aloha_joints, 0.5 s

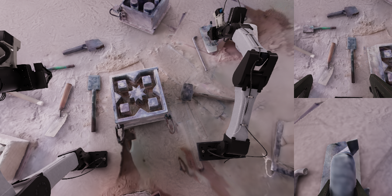R joints -11 155 130 -28 -14 -17, 646 -394 33, 62 13 -77, 20 -98 -1, 34. L joints 14 78 101 -84 6 10, 278 360 348, 49 1 -87, 3 -100 1, 92. Camera 60 26 773, 28 -2 -96, -7 -100 0
[0.242, 1.353, 1.754, -1.466, 0.112, 0.181, 1.00, -0.191, 2.697, 2.274, -0.497, -0.247, -0.303, 0.37]

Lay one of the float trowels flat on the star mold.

[0.242, 1.353, 1.754, -1.466, 0.112, 0.181, 1.00, -0.078, 2.337, 1.909, -0.401, -0.176, -0.224, 0.00]
